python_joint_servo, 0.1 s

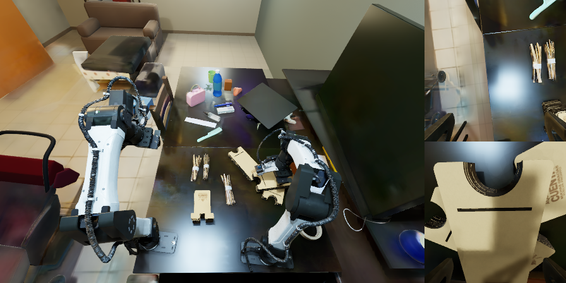R joints -9 101 77 -67 0 -113, 314 -280 90, -1 -1 -100, 97 24 -1, 93. L joints 13 78 98 -85 6 11, 273 274 297, 44 -1 -90, 0 -100 2, 94. Camera -111 -1 798, 64 4 -77, 10 -99 3
right.servo_j([-0.160, 1.765, 1.350, -1.161, 0.005, -1.967])
right.gripper.move(0.093)
left.servo_j([0.224, 1.353, 1.703, -1.481, 0.108, 0.192])
left.gripper.move(0.094)

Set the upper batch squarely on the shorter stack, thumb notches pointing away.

right.servo_j([-0.160, 1.773, 1.343, -1.157, 0.004, -1.964])
right.gripper.move(0.094)
